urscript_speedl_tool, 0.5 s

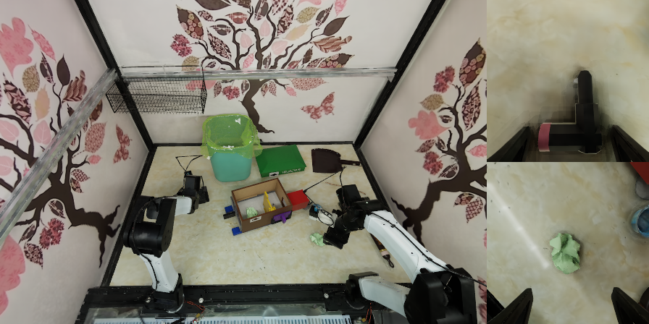R 312 803 328, -18 98 13, 51 -2 86, 80. L -238 873 538, -16 76 63, 97 1 24, 81. Camera 889, -1 76 64, 100 1 0

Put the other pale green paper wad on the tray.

speedl(in_tool([0.001, -0.001, 0.001, 0.00, 0.00, -0.01]), a=5) # right
rq_move(34) # right
speedl(in_tool([0.000, 0.000, 0.000, 0.00, 0.00, 0.00]), a=5) # left
rq_move(30) # left
